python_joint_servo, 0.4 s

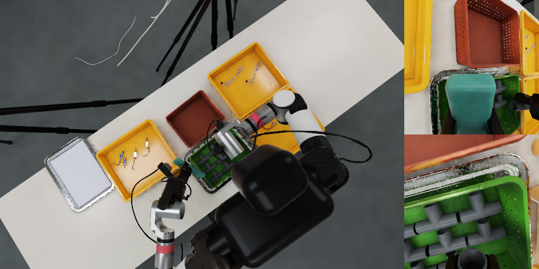R joints -73 -37 70 -114 -57 94 13, 241 -63 120, 0 -9 -100, -19 -98 9, 23. L joints 4 56 -5 -135 56 48 49, 271 171 179, 58 -50 -65, 1 -79 62, 28. Camera 244 81 1271, 9 -6 -99, -58 -81 0
right.servo_j([-1.281, -0.648, 1.223, -1.981, -0.990, 1.632, 0.218])
right.gripper.move(0.023)
left.servo_j([0.073, 0.978, -0.086, -2.354, 0.983, 0.832, 0.858])
left.gripper.move(0.028)

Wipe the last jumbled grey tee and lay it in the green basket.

right.servo_j([-1.222, -0.674, 1.453, -2.165, -0.839, 1.610, 0.220])
right.gripper.move(0.000)
left.servo_j([-0.073, 1.224, -0.145, -2.387, 0.976, 1.162, 0.969])
left.gripper.move(0.000)
